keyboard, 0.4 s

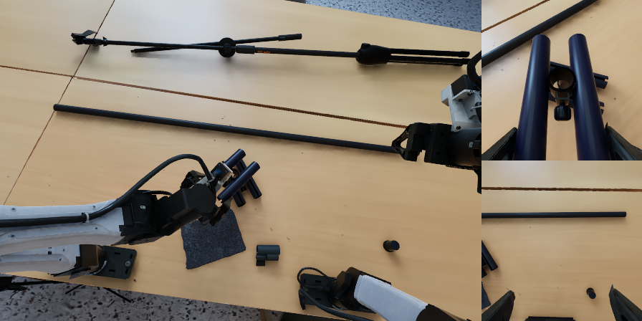R 382 400 225, 5 88 47, 99 0 -10, 92. L -11 622 201, 51 65 56, 71 5 -70, 82. Camera 716, 7 91 42, 100 -8 0

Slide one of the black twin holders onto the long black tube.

L> d1 r2 w1 x41
